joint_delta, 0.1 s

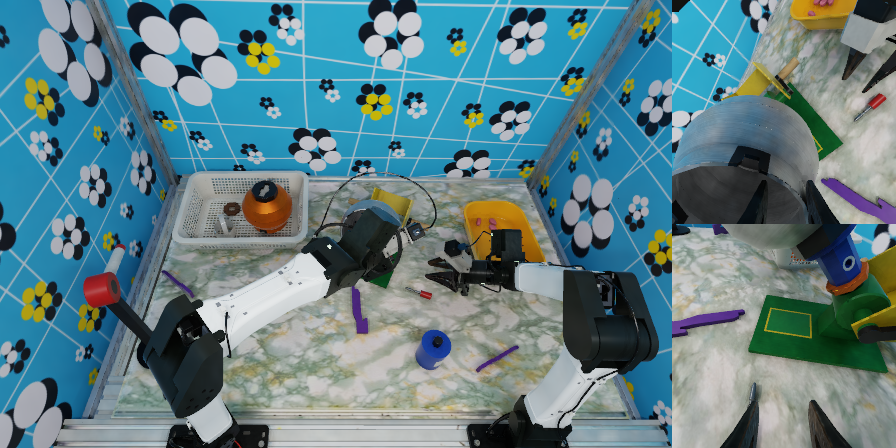R joints -1 102 49 -3 -58 -58, 367 -171 78, 32 84 -44, 95 -31 10, 37. L joints -49 94 81 -28 -15 29, 342 -23 219, 67 -37 -65, -74 -44 -51, 29. Camera -126 86 876, 62 -2 -78, -1 -100 2

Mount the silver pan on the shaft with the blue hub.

R480447424403576472499 L483460512404500489501
